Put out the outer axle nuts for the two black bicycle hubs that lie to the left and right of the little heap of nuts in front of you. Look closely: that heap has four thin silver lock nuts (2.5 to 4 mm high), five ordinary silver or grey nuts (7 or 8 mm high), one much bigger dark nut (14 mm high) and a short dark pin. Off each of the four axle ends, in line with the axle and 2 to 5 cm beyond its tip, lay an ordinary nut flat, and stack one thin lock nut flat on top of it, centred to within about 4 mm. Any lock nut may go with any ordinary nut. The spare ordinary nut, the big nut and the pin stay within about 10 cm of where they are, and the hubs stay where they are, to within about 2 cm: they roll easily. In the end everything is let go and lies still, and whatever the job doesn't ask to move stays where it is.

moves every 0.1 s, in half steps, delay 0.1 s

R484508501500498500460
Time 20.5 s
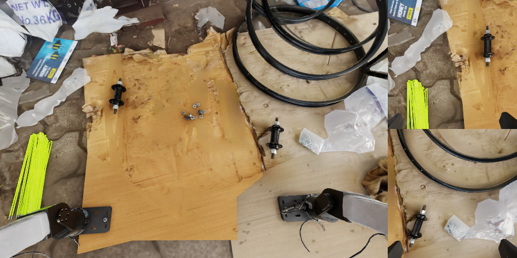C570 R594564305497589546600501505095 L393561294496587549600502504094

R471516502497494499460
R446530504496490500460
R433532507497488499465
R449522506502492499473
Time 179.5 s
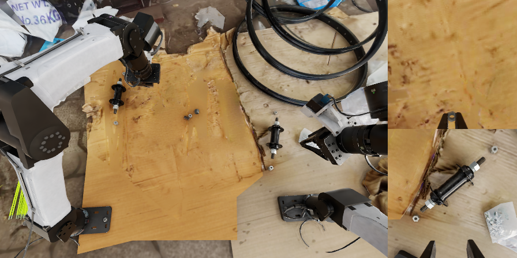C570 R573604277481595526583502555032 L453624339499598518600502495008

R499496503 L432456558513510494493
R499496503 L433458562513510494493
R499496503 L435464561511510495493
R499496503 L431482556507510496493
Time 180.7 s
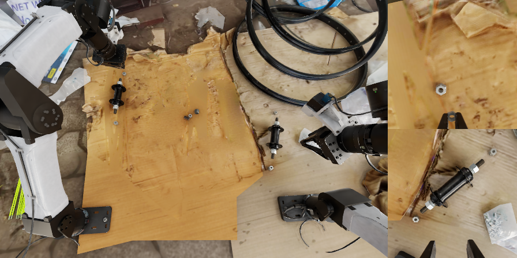C570 R572604278481594527583501555032 L426624358501597523599501489008

L486504511
L495506510505504497493
L498512508503504498493
L498510508
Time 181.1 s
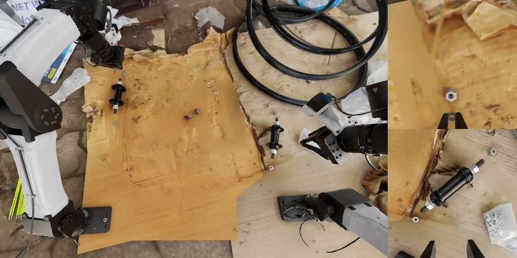C570 R572604278481594527583501555032 L424626359501597523599501489008

L498502511505502497493
L497504509
L497506507
L497502507
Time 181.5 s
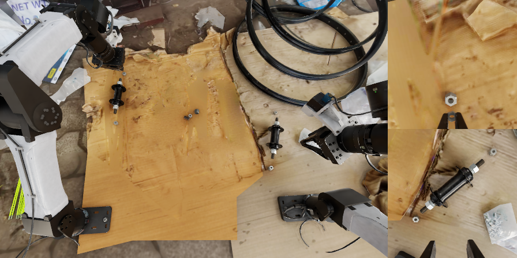C570 R572604278481594527583501555032 L424627359502597523599501489008

L497498507
L497494507
L496494505
L496494505
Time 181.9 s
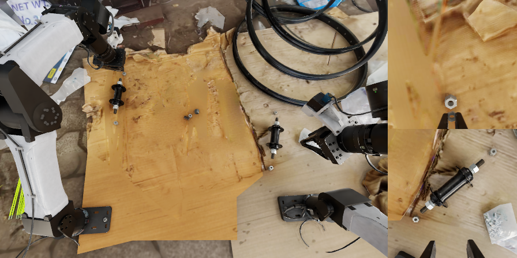C570 R572604278481594527583501555032 L424628359502597524599501489008

L496492505
L497492507
L496492505
L496492505
L496492505
L496492505
L496492505
L496490505
L496492505
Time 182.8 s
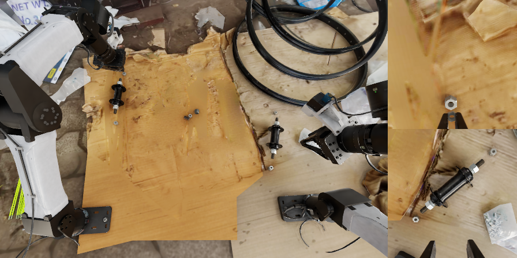C570 R572604278481594527583501555032 L424628359503597524599500488008

L498492504
L498492504
L498492504
L498492504
L498492504
L498492504
L498492504
L498492504
L497492502
L497492502
L497492502
L498490504
L498490504
L498488504
L498496504
L498502504
L497506502
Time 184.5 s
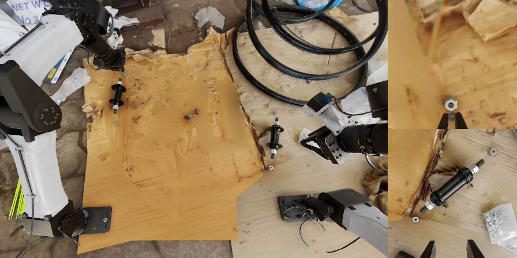C570 R572604278481594527583501555032 L424629359502597524599500488008

L497506502
L499504506
L498496508
L498490508
